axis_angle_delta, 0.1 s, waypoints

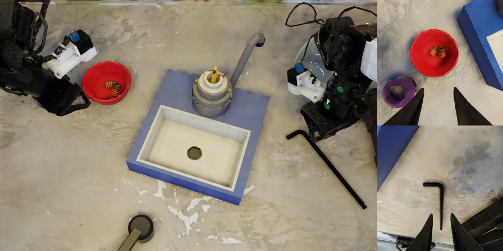R 333 -263 59, -7 -4 -100, 50 -87 0, 31. L 407 223 79, 28 -37 -89, -71 -70 7, 53. Camera 4 0 696, 48 0 -88, 0 -100 0

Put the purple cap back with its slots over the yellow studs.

right position: 0.0 0.0 0.1; rotation: 0.99 0.01 0.15 0.4; gripper: 3.2
left position: 1.7 1.7 2.2; rotation: -0.25 -0.77 -0.59 9.8; gripper: 5.4
